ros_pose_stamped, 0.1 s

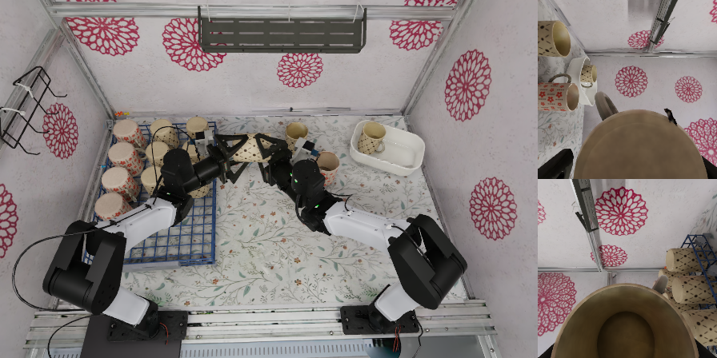R 389 1 265, 83 55 -3, -2 -2 -100, 76. L 387 46 259, 56 -83 -3, 3 -1 100, 91. Camera -104 0 913, 52 -2 -85, -3 -100 1
right_pose: {position: {x: 0.3895, y: 0.0008, z: 0.2652}, orientation: {x: -0.633, y: 0.336, z: -0.331, w: 0.614}}
right_gripper: {position: 0.0761}
left_pose: {position: {x: 0.3870, y: 0.0457, z: 0.2585}, orientation: {x: 0.683, y: 0.216, z: 0.198, w: 0.669}}
left_gripper: {position: 0.0905}

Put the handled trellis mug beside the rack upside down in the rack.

right_pose: {position: {x: 0.3897, y: 0.0007, z: 0.2650}, orientation: {x: -0.635, y: 0.334, z: -0.328, w: 0.615}}
right_gripper: {position: 0.0345}
left_pose: {position: {x: 0.3921, y: 0.0476, z: 0.2657}, orientation: {x: 0.682, y: 0.213, z: 0.201, w: 0.670}}
left_gripper: {position: 0.0492}
